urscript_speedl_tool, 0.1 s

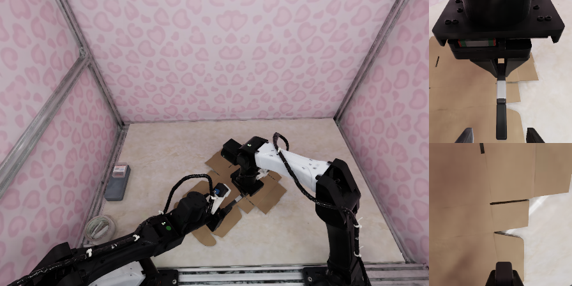R 98 766 403, -1 100 -4, 64 -2 -77, 11. L 19 724 338, 66 49 56, 64 1 -77, 46. Camera 866, -1 76 64, 100 2 0

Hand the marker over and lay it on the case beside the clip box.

speedl(in_tool([0.000, 0.000, 0.000, 0.00, 0.00, 0.00]), a=5) # right
rq_move(255) # right
speedl(in_tool([-0.023, 0.000, 0.083, 0.00, 0.00, 0.00]), a=5) # left
rq_move(134) # left
